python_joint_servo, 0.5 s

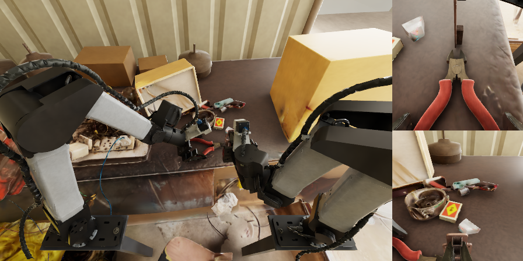R joints 56 101 12 70 48 13, 277 -118 82, 97 12 -21, 13 -99 2, 8. L joints -37 111 47 14 34 33, 278 -13 15, 10 -77 -63, -99 -14 2, 92. Camera -79 4 557, 62 0 -78, 0 -100 0
right.servo_j([0.984, 1.758, 0.217, 1.218, 0.837, 0.225])
right.gripper.move(0.008)
left.servo_j([-0.639, 1.935, 0.828, 0.238, 0.594, 0.568])
left.gripper.move(0.092)

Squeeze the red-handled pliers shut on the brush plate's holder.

right.servo_j([1.013, 1.765, 0.242, 1.183, 0.860, 0.235])
right.gripper.move(0.000)
left.servo_j([-0.640, 1.938, 0.821, 0.255, 0.594, 0.568])
left.gripper.move(0.093)
